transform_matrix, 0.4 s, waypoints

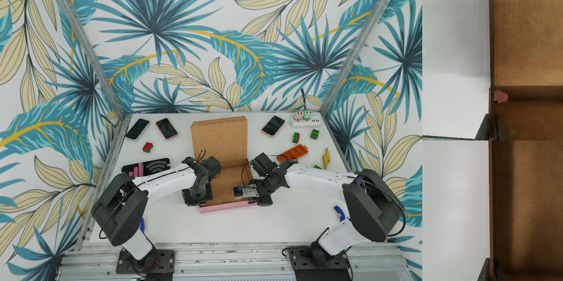R 200 -87 48, -6 39 -92, 99 12 -1, 2. L 195 117 60, 0 0 -100, 13 -99 0, 5. Camera -128 65 859, 62 0 -78, -2 -100 -2
right matrix: -0.110 0.992 -0.056 0.200 0.912 0.124 0.391 -0.087 0.395 -0.008 -0.919 0.048; gripper: 0.002
left matrix: 0.992 0.125 0.000 0.195 0.125 -0.992 -0.004 0.117 0.000 0.004 -1.000 0.060; gripper: 0.005

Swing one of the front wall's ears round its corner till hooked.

right matrix: -0.100 0.993 -0.058 0.199 0.918 0.115 0.380 -0.090 0.384 -0.015 -0.923 0.046; gripper: 0.000
left matrix: 0.993 0.121 0.000 0.199 0.121 -0.993 -0.003 0.115 0.000 0.003 -1.000 0.055; gripper: 0.000
